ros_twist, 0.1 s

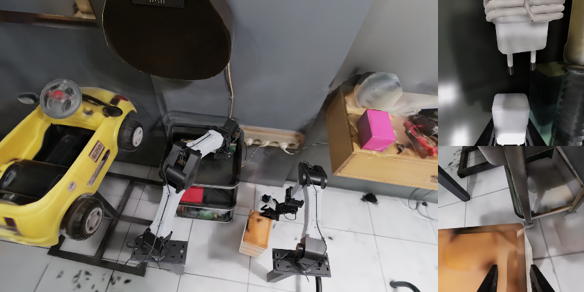R 286 -178 -281, 0 76 -65, 95 -21 -24, 34. L 455 58 25, 30 -2 -95, 95 -7 30, 30. Camera -163 36 992, 56 4 -83, 8 -100 1

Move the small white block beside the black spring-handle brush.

right_twist: {linear: {x: -0.008, y: 0.002, z: -0.004}, angular: {x: 0.01, y: 0.03, z: 0.00}}
right_gripper: {position: 0.034}
left_twist: {linear: {x: 0.000, y: 0.000, z: 0.000}, angular: {x: 0.00, y: 0.00, z: 0.00}}
left_gripper: {position: 0.019}
